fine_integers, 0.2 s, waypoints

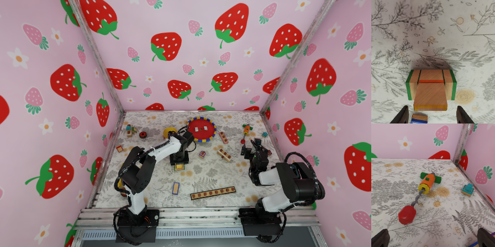R 358 -347 104, 93 -27 -26, -24 -96 14, 93. L 264 104 68, 0 0 -100, 11 -99 0, 51. Camera -114 86 904, 63 -2 -78, -2 -100 2
35833,-34705,10403,22981,-1578,17283,9280,26389,10375,6797,31359,1723,-47,5077

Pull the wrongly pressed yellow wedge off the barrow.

35836,-34705,10414,22978,-1580,17288,9280,26534,10522,5411,31372,1758,173,5040
